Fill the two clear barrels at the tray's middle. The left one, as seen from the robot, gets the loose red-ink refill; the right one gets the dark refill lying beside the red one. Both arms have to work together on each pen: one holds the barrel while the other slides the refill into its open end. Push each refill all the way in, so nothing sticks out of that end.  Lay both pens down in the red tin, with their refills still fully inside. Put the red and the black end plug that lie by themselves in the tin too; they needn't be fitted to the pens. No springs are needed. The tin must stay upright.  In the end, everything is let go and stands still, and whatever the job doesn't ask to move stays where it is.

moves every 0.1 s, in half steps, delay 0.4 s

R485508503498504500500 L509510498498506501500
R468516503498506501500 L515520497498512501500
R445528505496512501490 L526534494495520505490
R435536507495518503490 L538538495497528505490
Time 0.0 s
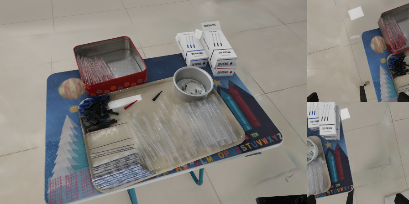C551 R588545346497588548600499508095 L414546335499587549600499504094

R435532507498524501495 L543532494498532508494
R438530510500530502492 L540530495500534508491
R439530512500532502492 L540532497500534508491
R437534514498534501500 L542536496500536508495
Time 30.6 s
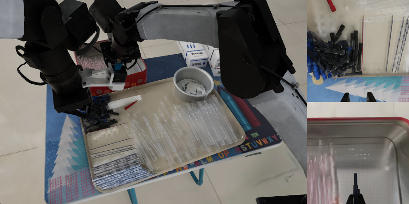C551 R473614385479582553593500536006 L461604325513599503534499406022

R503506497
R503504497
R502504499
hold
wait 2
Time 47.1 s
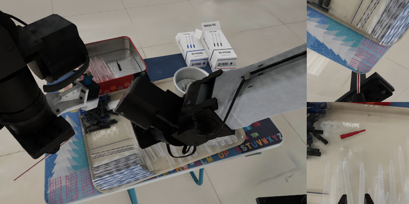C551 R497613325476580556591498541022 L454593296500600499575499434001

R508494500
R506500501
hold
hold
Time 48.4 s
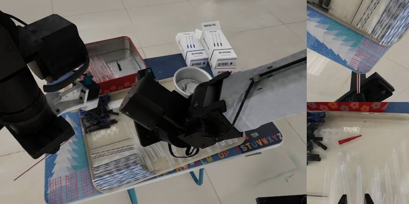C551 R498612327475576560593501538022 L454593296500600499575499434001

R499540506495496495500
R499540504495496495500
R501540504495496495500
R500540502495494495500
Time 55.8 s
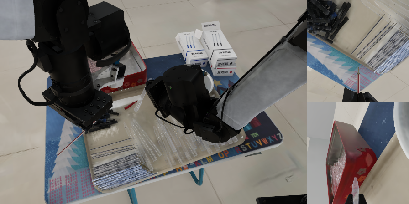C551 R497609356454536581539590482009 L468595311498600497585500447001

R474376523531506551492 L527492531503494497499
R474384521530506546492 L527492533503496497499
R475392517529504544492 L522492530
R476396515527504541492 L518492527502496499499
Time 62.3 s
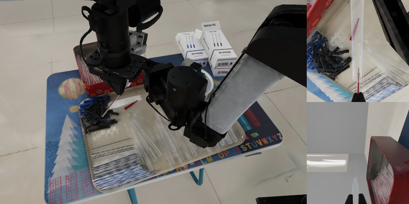C551 R494595362458505591504600496009 L481595334501600501591500458001

L503502505
hold
hold
hold
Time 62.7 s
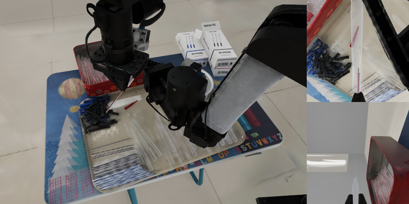C551 R494595362458505591504600496009 L483595337501600501591500458001

hold
L500502500498500500516
L500500500498500500517
L500500500500500500512
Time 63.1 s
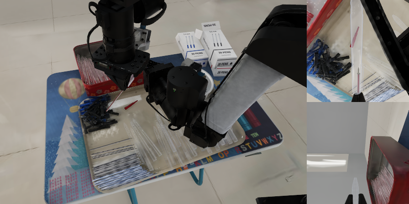C551 R494595362458505591504600496009 L483595337500600500591500458001

hold
hold
hold
L495494485502502499500
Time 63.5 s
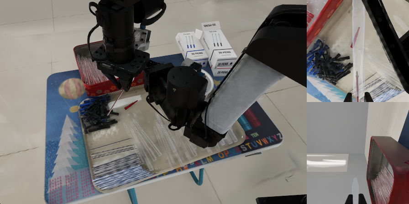C551 R494595362458505591504600496009 L482595337500600500591500458017

L488490472505500497500
L473490448516500492500
L465484430530500485500
L474480438533500483500
L484480453540500481493
L489490467540498481493
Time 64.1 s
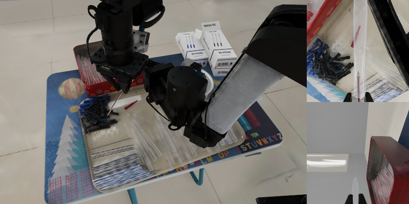C551 R494595362458505591504600496008 L480597334500600500591500458017

L484502463534498486500
L490496473528496486500
L497500487526496488500
L498510491521496491500
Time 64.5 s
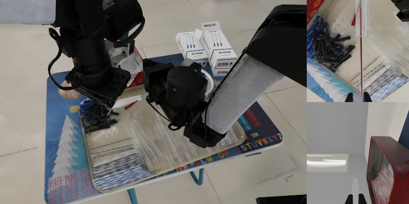C551 R494595362458505591504600496009 L474595322508599514590500456010

L496514491516496494500
L499510496514496493500
L502504500512496493500
L503506503510498494490
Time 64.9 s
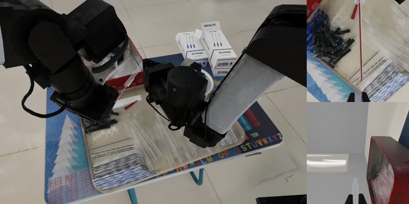C551 R494594362458505591504600496009 L472596316512596525590500456010

L503510503509498496490
L503514503507498496500
L501514502507498498500
L503508503507498498500
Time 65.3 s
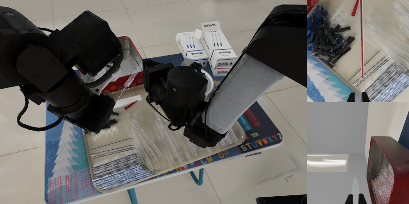C551 R494594362458505591504600496009 L471598315514595528590500457001

L503502503507498498500
L501500502505498497500
hold
hold
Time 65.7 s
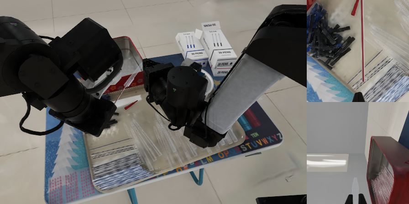C551 R494594362458505591504600496009 L471600315514595529590500457000

hold
hold
hold
hold
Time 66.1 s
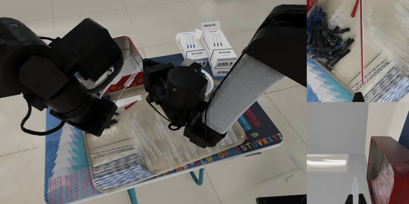C551 R494594362458505591504600496009 L472600316514595529590500457000

hold
hold
hold
hold
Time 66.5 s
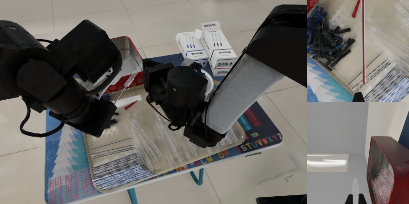C551 R494594362458505591504600496009 L471600316515594531591500458000

L505500503
L511500507
L516496520
L521492534
L528486548
L527480558
L526482562
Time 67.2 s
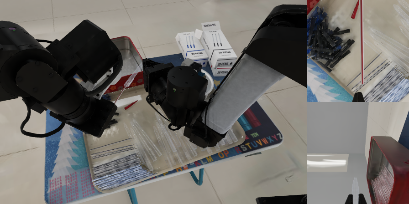C551 R494594362458505591504600496009 L472600316515594531590500457000

L528484564
L530486563
L530488556
L521492542
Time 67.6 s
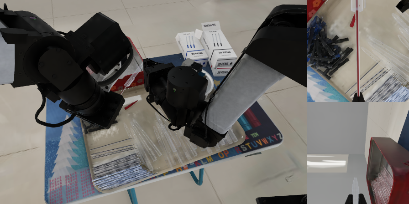C551 R495595362459505591504600496008 L475599321513594530591501458000

L520494538
L517496533
L518496535
L517496531
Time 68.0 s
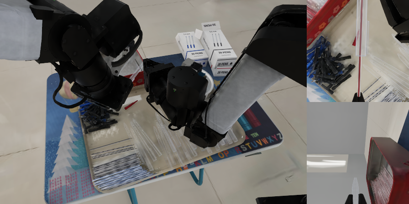C551 R494595362458505591504600496008 L478598330513594532591501459000

L516496528
L514498526
L514498526
L511500521
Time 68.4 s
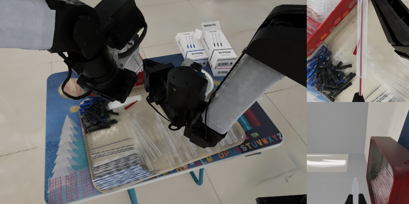C551 R494595362458505591504600496008 L480597334513594532591502458000

L512498519
L510500519
L510498517
L509500514
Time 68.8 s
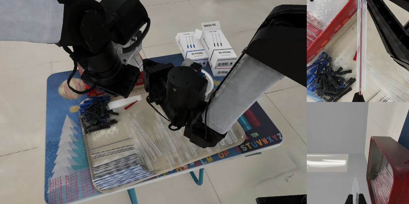C551 R494595362458505591504600496008 L481597337513594532591502458000

L507500512
L506500510
L506500510
L506500510
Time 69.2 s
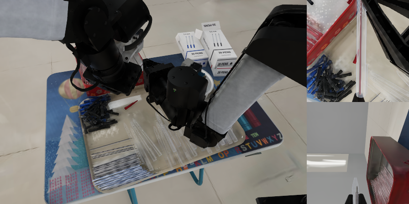C551 R494595362458505591504600496008 L482597338513594533591502458000

L506500510
L506498510
L506496510
L506496508
L504496507
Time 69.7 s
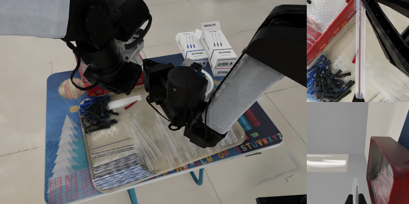C551 R494595362458505591504600496008 L482597338513594530591501458000

L504496507
L504496507
L504496507
L505496505
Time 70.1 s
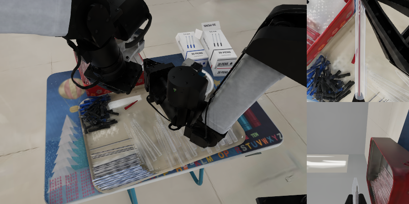C551 R495595362459505591504600496008 L482598338514595529590500457000

L505496505
L505496505
L505496505
L503496505
L505496505
L503496505
L499494496
L495492486
L479490460502500499514
L462486437502500499507
L458488436502498500505
R505498505495500497492 L445498421495500505506
R514496512491500494492 L434516408487504511510
R514494512490500491492 L425526402484504517506
R514492512481494485492 L430528405481514520500
R515498514471488477492 L437534411478526524500
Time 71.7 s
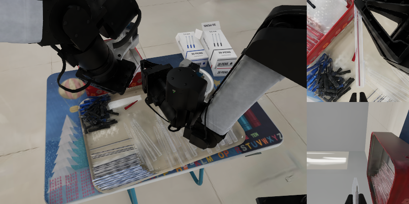C551 R492595361455505589504600496008 L481592335521590537590497457010

R517500514462482470492 L446548417473538528500
R513502513456478467492 L451554420468546531500
R510512511451476464492 L457554422467552533500
R508524502448474459492 L458556424465554533500
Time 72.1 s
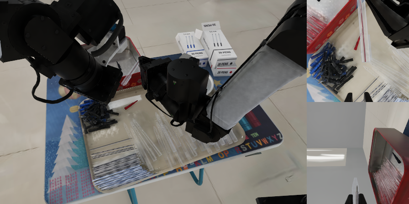C551 R492591361451510587506600492008 L476591329521590538589498455015

R513532497447472456492 L461556423465554533500
R518532494447472456492 L460550425465554533500
R518532494449472455492 L462546425466556531500
R518526494453470456492 L464542428466556531500
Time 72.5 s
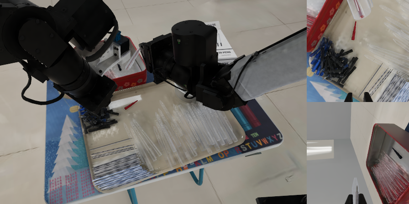C551 R491583364442530576520595477008 L473594324520593530577504436015

R507534498464466452492 L466536428466556529500
R497554503471464448492 L465532430468554529500
R492580508477462441492 L465528432469546526500
R491584512483460440492 L464524434470536524500
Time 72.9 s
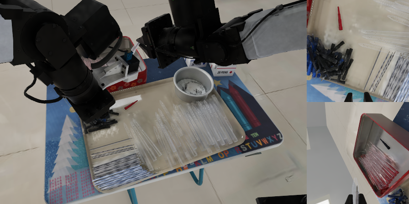C551 R490581365439551561535586464008 L472599321516597520561507421015

R494572515495462443492 L466518436473526520500
R497560520507464446492 L469514439475516517500
R499554520518466449492 L471512442476510515500
R500552525524468450492 L470512444476508513500
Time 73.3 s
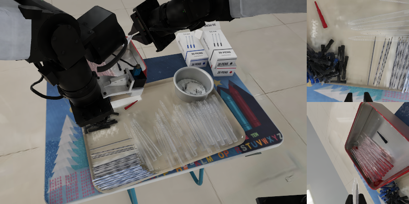C551 R485580368439566544556575464008 L471602319511599513541507409015

R496552524528468451492 L470512444476506513500
R493548529532470450492 L470512444476506513500
R494546535536470451492 L471512448478504513500
R495544538538472452492 L474510455481502512500
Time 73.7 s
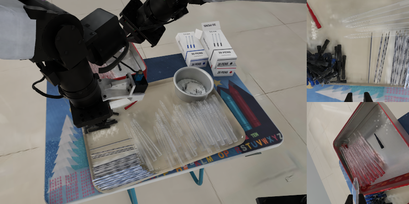C551 R480584371445575536574564480008 L471602318510599511535507407015

R497544540538472452492 L476510461485500511500
R496542542538472452492 L480508471488500507500
R496542544536472453492 L484506480492500506500
R496544544536472453492 L492502492
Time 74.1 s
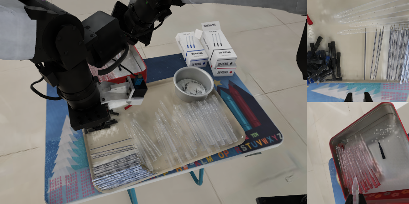C551 R474588374451578540586550507008 L470603315508600506533503406015

R495548548534476455492
R494554550531478456492
R494560552526482459492
R499564549524484460492
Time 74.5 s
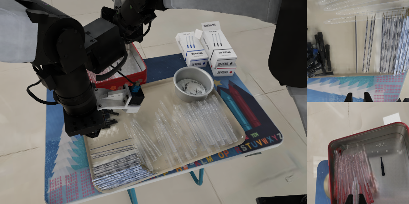C551 R469590378456577546590534529008 L467604311504600500532499405015

R507578541517492463492
R515586532510500465492
R519574523507504473492
R522570518504508476492
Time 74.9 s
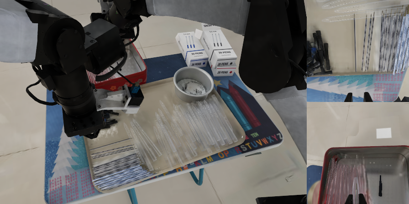C551 R464595385459575552588517544008 L467604311504600500532499405015

R525564516503510478492
R522562518503510480492
R523560516502510482492
R524558512500510484492
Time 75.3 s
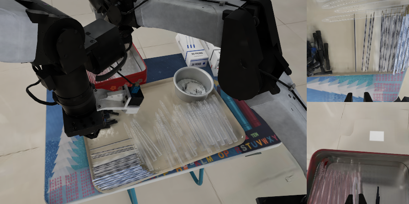C551 R462602387464576554588509547008 L467604311504600500532499405015

R524552512501508486492
R524552512501508486492
R524556512501508486492
R524558512501508486492
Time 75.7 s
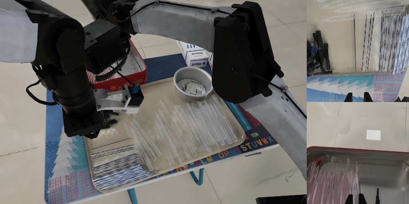C551 R462607388467577555589505546008 L467604311504600500532499405015

R524562510499508485492
R524564510499508485492
R524560510499508485492
R524554510501508486492
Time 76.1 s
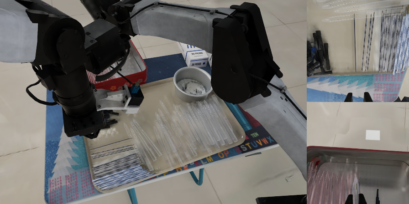C551 R462607388468577555589505546008 L467604311504600500532499405015

R524550510501508488492
R524546510501508488492
R522542509501508488492
R522538511501508488492
